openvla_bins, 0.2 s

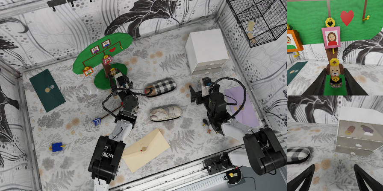R 276 -50 1091, -22 -72 66, 96 -28 2, 92. L -133 -98 1006, -47 -86 19, 88 -43 20, 39. Camera 1112, 0 -28 -96

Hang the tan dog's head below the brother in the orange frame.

128 128 128 128 128 128 255 118 142 126 124 129 122 0
